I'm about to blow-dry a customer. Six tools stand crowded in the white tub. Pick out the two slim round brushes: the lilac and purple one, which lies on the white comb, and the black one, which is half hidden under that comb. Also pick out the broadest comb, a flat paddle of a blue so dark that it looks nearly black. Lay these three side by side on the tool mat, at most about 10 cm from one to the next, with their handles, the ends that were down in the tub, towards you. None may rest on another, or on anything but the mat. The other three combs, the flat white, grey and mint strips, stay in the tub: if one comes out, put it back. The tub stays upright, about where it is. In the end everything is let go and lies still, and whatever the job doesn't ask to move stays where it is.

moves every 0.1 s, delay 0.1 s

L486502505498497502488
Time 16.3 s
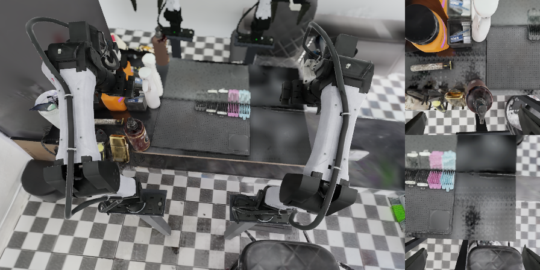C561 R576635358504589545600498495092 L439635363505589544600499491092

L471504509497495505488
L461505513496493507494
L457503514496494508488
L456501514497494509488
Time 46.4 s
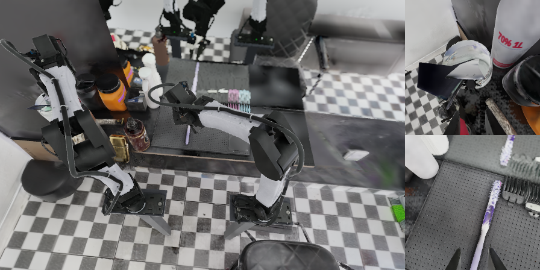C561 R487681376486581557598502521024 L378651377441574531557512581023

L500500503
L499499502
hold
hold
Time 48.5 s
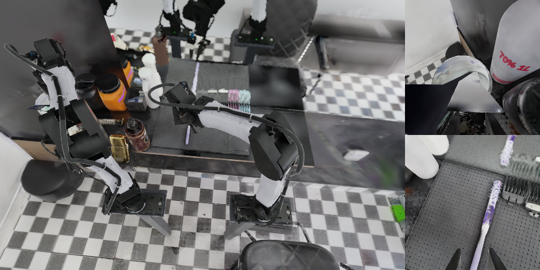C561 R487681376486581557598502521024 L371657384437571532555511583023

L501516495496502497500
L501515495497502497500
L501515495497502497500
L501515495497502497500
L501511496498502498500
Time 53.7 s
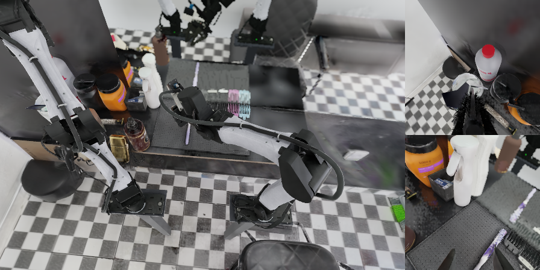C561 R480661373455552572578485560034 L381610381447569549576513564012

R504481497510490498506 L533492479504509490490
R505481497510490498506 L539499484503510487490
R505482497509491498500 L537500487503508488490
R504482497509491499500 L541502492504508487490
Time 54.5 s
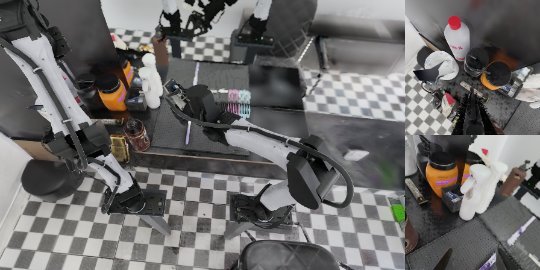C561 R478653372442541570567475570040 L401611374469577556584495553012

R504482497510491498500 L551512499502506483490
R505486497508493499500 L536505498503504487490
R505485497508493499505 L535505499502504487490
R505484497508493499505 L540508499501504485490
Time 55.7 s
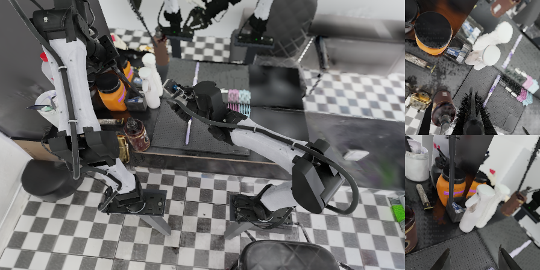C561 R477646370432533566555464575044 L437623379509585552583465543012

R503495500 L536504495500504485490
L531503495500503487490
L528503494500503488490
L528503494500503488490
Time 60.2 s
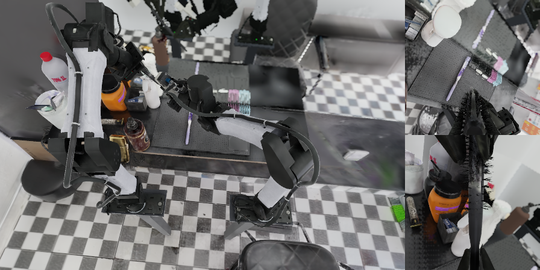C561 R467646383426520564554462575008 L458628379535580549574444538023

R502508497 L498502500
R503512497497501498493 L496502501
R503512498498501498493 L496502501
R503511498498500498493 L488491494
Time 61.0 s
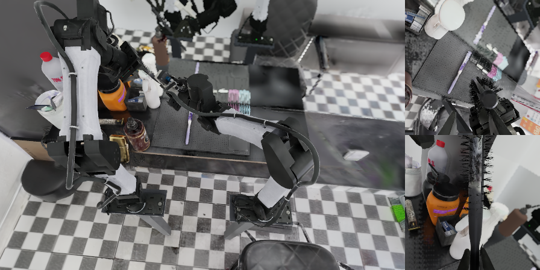C561 R468647383427521565555463575008 L455625375535581547573445540031

R509514495486514499493 L457491493504485503500
R508507495488515501493 L456493494505484504500
R508500497491513502493 L462497493505485505500
R508499498491513503493 L460502494503484505500
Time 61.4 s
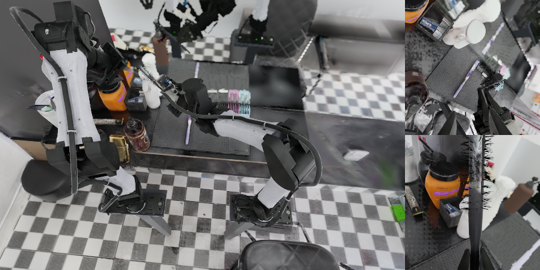C561 R470656381436536568562472573008 L443624373527581552567446550031

R508498499491514503493 L457506495502483506500
R505494499492513503493 L457506495502483505500
R504491500493513504493 L456507494501482505500
R504488501493514504493 L455506494502480505500
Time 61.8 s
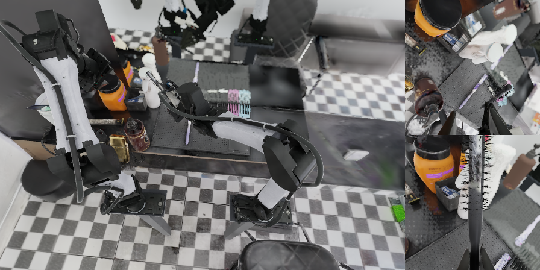C561 R474663379447548570570479568008 L431627371516581556561447559031

R503489501493513504493 L458505494502481505500
R502490502493513504493 L458506492501481505500
R502493502492513504493 L455506492501480505500
R501496502493513504493 L457505492501481505500
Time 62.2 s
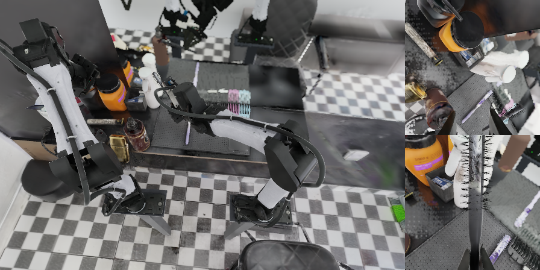C561 R477665378457558570578486560008 L419631370503581559551448569031

R500500502492513503493 L456506492501480505500
R500505502490513502493 L455506492501479505500
R500506502491512502493 L458505491501480505500
R500506502491513502493 L457506490500480505500
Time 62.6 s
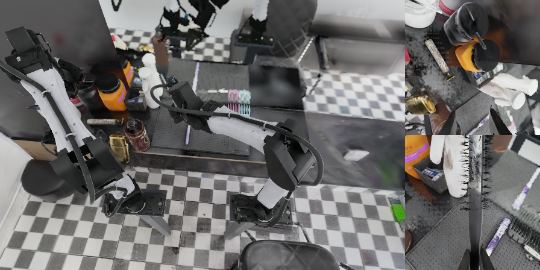C561 R480668377467566567585491551008 L406634369490581558540450577031

R500506502490513502493 L455507490500479505500
R498505502492513502493 L456507491500480505500
R498505502492513503493 L455510491499479504496
R499507501491513502493 L452512491499479504500
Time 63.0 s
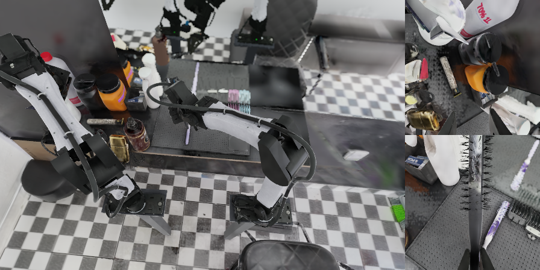C561 R482673376476575562591496541008 L394636367476579557528450582030

R499506502491512502493 L454514492499479503500
R499507503490513502493 L454515491498478503500
R500509502489514501493 L453515491498477503500
R499508503491513502493 L458513491499479503500
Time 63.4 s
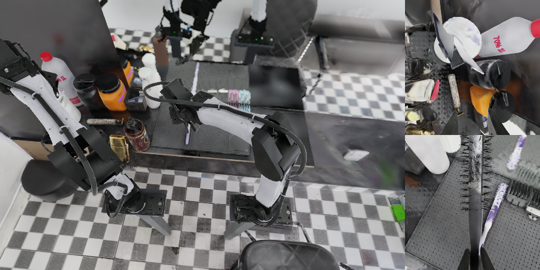C561 R485677374485583553596498529008 L381639366463577552515450585028

R499512504490514502493 L460517491499477503500
R499516503488515502493 L462519492499474503500
R496524505486517502493 L466522493499472504500
R495528507486517502493 L472524494498472503500
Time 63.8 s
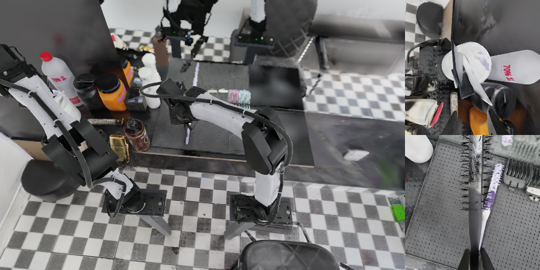C561 R486682372495590543599498516008 L370644366451576544500450586028

R494524509489514503493 L480519493498476503500
R493520509491511503493 L486510495499483503500
R493515508493509503493 L490504494500488503500
R493514508495507502493 L491501495500492502500
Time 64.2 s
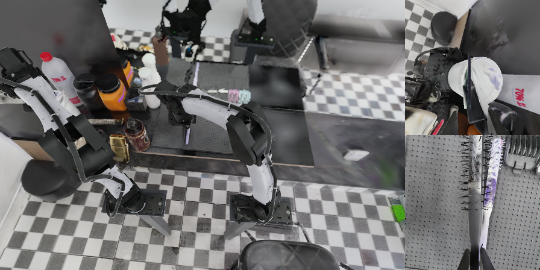C561 R485691373501595532600498503008 L366649365443575533485451586028

R494513507495506502493 L493501497499494502500
R495512507495505501493 L494501498499495502500
R496510507496505501493 L494501498499496502500
R496510507496505501493 L495500499500497501500
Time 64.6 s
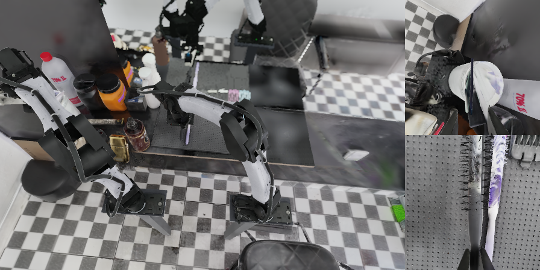C561 R484695374502596527600499497008 L365650364441575531482451585028

R497510507496504501493 L497500499
R497509507497504501493 L498500500
R498507506498503501493
R498504505
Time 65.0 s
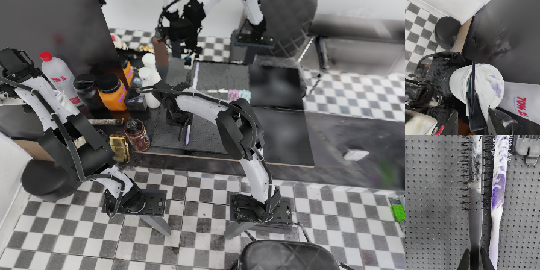C561 R483697374503597524600499494008 L364650364440575529480451585028

R498503505
R499502505
R499502505
R499503505
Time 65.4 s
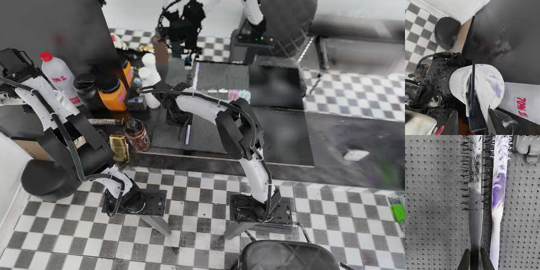C561 R483697374503597524600499493008 L364650364440575529480451585028

R499503504
R500502502
hold
hold
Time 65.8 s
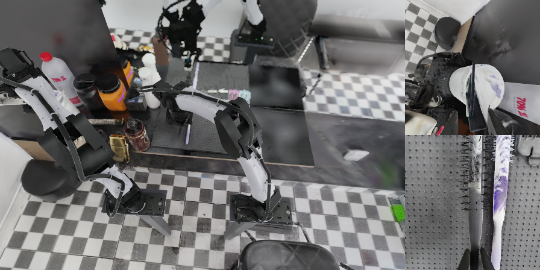C561 R483698375503597523600499492008 L364650364440575529480451585028

hold
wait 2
R500505500 L493506502500502501500
R500510499 L487512504501503502500
R501515498 L485521505499504500500
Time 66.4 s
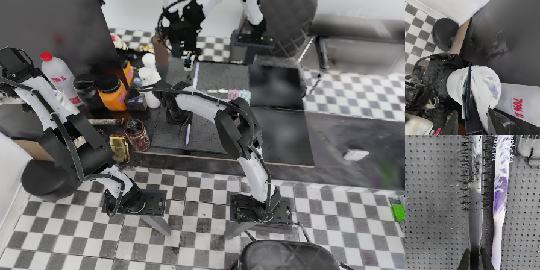C561 R483698376502597523600499492008 L362649365438572531482448584028

R502518497 L487529502497503498500
R504518494 L492525501497503497500
R504518494 L496521501497503497500
R504517495 L495516501498503498500
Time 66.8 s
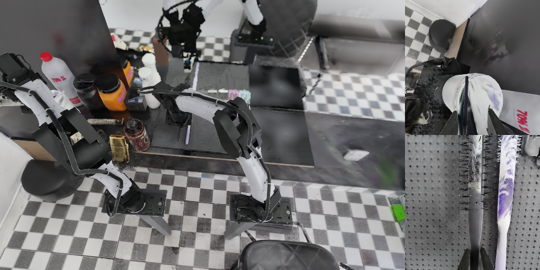C561 R482701376501597524600500492008 L357654367438572532483448584028

R504516495 L495516501498502499500
R504516494 L496517500498502498500
R504513495 L497517499497502498500
R504511495 L497516499497502498500
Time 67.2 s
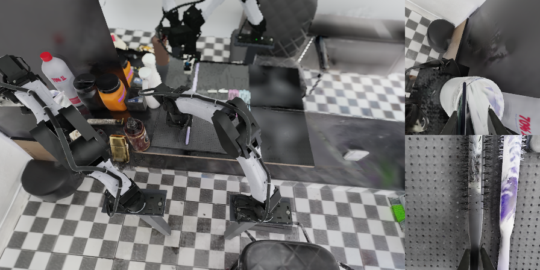C561 R482703376501597524600500492008 L355657369438572533484448584028

R503509495 L497516499498501498500
R503509495 L497515499498501498500
R503509495 L499513497498501498500
R503507496 L500511497498501498500
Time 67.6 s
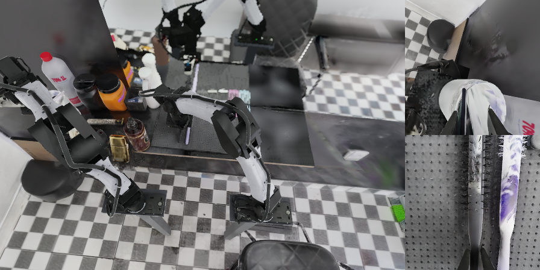C561 R483704376502597524600500492008 L354659370438572533484448584028

R501503498 L501509497498501498500
L501509497498501498500
L501509497498501498500
L501508497
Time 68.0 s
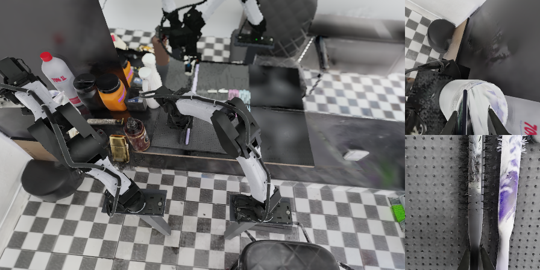C561 R483705375503597523600499492008 L354660370439572532484448584028

L501507497
L501506497
L502504498
L501502499
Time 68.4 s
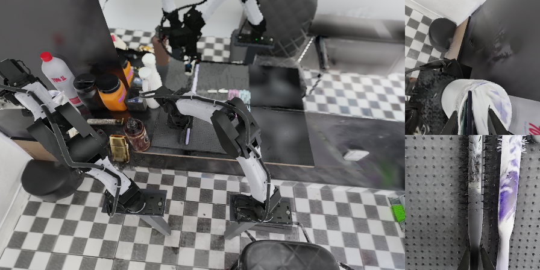C561 R483705375503597523600499492008 L354661369440573532484450585028

hold
hold
hold
R500501499500500500514 L500499500500500500472
R500501499500500500511 L500499500500500500472
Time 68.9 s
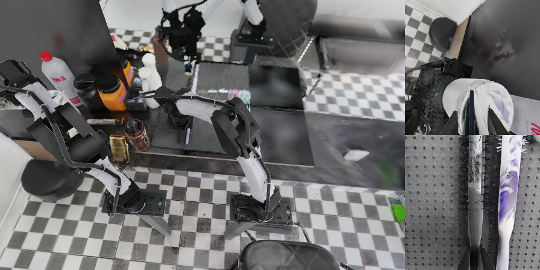C561 R483705375503597523600499492009 L354662369440573532484450585017

R500500499500500500507 L500499500500500500493
R499498501
R499497502
R499497502
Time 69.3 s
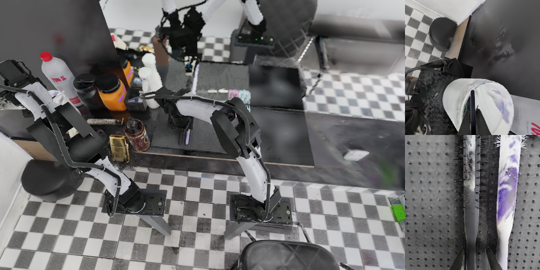C561 R484706374503597522600499492018 L354662369440573532484450585004

R498497501
R498497501
R499498502
R499498502
R499498501
R498498501
R499498501
R499498502
R499498501
R499498501
R499498501
R499498501
R499498501
R499486501 L500492500
R499475501 L500485500
R500467501502497501500 L501474500
R500464501504494501500 L501467500
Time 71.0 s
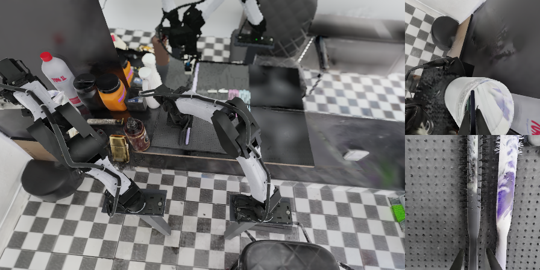C561 R483703375503597523600499492018 L355660368441575531483452586004

R502462500506490502500 L503459498502500502497
R501460501508486503500 L506454495503500503497
R503467500507487502500 L505460497503500503497
R505476497506486500506 L506457495504500504497
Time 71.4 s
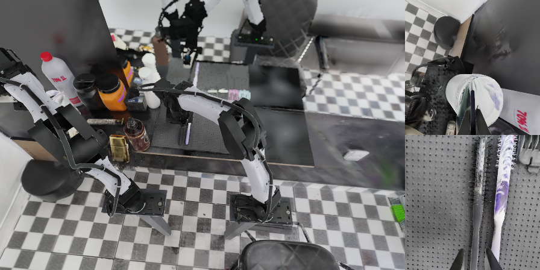C561 R482694376498596528600502499018 L356651367443576530483453587004

R507483495506485499506 L509451493504500504497
R508486494505485498500 L509449493504500504497
R508481495506484499500 L509445493505501505497
R508479496507483500500 L509445493505501505497
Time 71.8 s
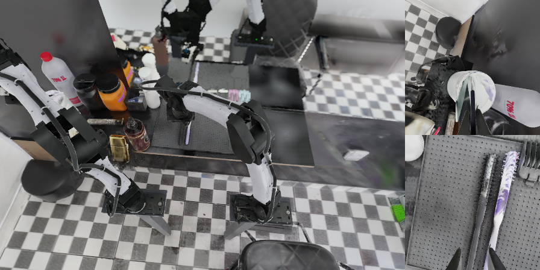C561 R482688376492594534599504512024 L359640364443577529482454587004

R508480496507484500500 L508449494504501505497
R509479495507482500506 L507452493504504505497
R509478495508480500506 L505457492503508505497
R509477495508478500506 L502466490503514506497
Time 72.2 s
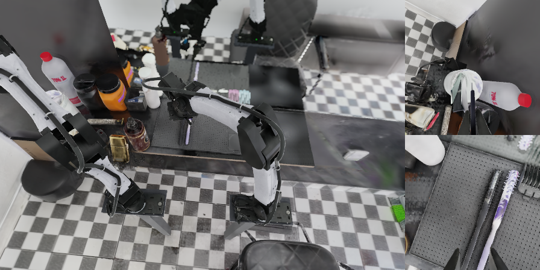C561 R482682376484590540596505527028 L362623361441574533486450585004

R509476495509477500500 L501471490503519507497
R508476494509477500505 L504475490503524508497
R507477493509476500500 L508469490505528510497
R506478493509476500500 L511464489507530511497
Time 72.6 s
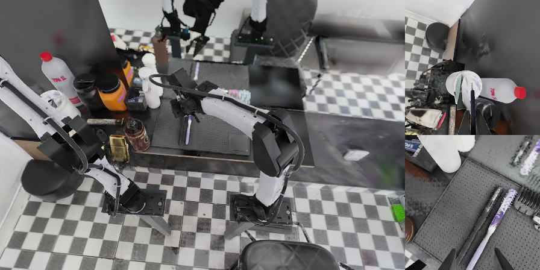C561 R483673377473585546589504545035 L360618356444572542499449586004

R506478493509475500500 L513461490507531513497
R506479492510475500506 L515462492507532513497
R505479492510475500506 L517464493507532513497
R504479491510475501505 L522469499507532512497
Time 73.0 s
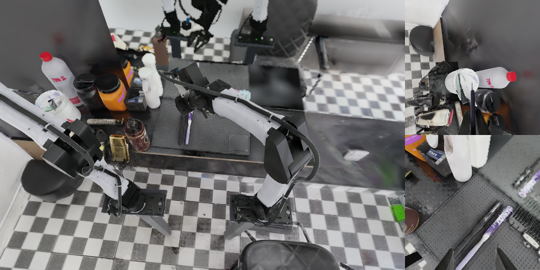C561 R485665377461578548578500563039 L360610349452566558524446581004

R503479491510475501500 L527479505506533510497
R503481491509476501500 L536490513505531506497
R502481490509477501500 L542494516505529504497
R501485491507481501500 L539495515505524503497
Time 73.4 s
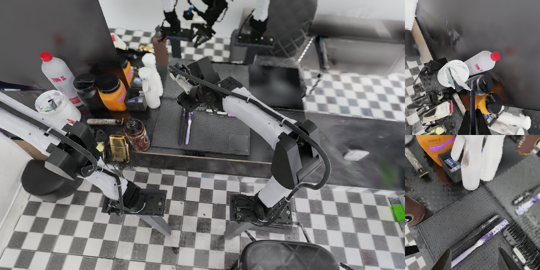C561 R485658377450573547564494577043 L368606348467561572548445569004

R501485491507482501506 L544497514504522503497
R501483492508482502506 L550497515504521502497
R501480493509482503500 L557497515504521502497
R500482493507486502500 L543494510504515502497
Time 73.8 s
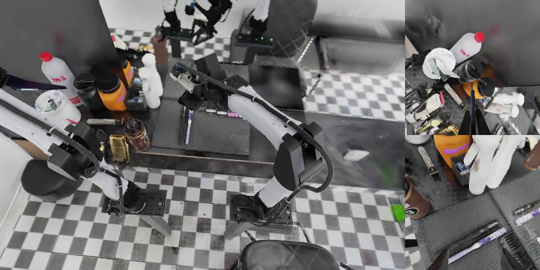C561 R486655377443570543552490585048 L378608352482560578560443557004

R500480493507486503500 L541496509503515501497
R500477494508485503500 L544500511503516500497
R501474494509484503500 L551503513503519499497
R500478493507487503500 L539499508503514500497
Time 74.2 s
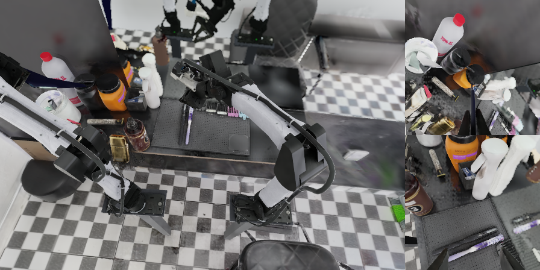C561 R486652376437566540542486590048 L390609356495560580567443547004

R500479492507486503506 L540497507504514501497
R501478492507485503506 L544500509503515500497
R502474493509484503500 L552502511503518499497
R500479493507487503500 L538499507504513500497
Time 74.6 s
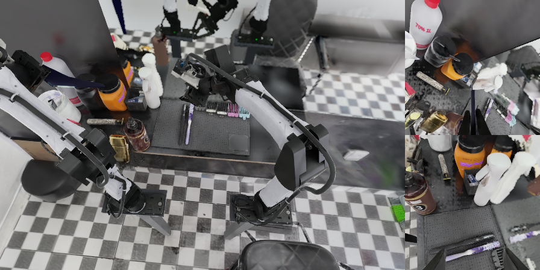C561 R486647376431563536533482593054 L401610360507560580572442537004

R500482493507486503500 L537499506504513499497
R501482492507485503500 L541500508503515499497
R501480494508484503500 L549501511504518499497
R499485494506487503500 L537499507504513500497
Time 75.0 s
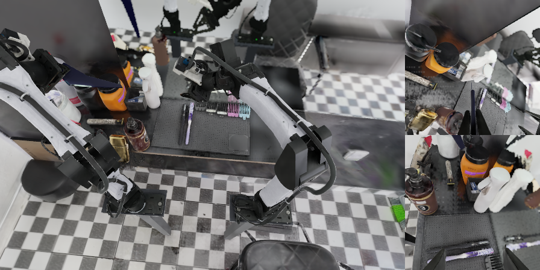C561 R487641376426559533523476594054 L412612363520559578576440526004

R499487494506486502506 L537499505504513499497
R500489495505486502506 L541500507504514499497
R500486496506484502500 L548502509503517498497
R499491496505487502500 L535500505503512498497
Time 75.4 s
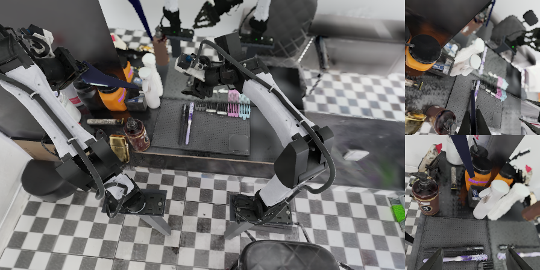C561 R487636375422556528514471595059 L423614367532559574579440514004

R498496496503490502500 L535500504503511497497
R498500496501494502500 L540500505503513497497
R499501497500496501500 L549501506502516496497
R500502498499496501500 L535499503502511496497
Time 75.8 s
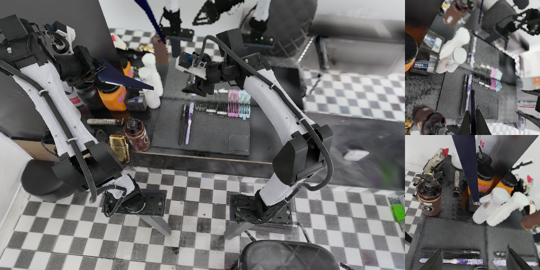C561 R487634374419554525507467594059 L434615371543558569579439502004

R500502498499497501500 L534501503502511496497
R500502498 L538502505502512496497
R500501498 L544503506501514496497
L534502503501511496497
